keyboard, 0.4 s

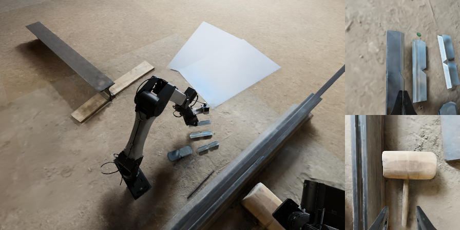R 335 578 43, 31 92 24, 64 -1 -77, 39. L 131 853 523, 49 87 -11, 18 -22 -96, 3. Camera 902, 0 82 57, 100 0 0

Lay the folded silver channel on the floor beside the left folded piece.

L> x3
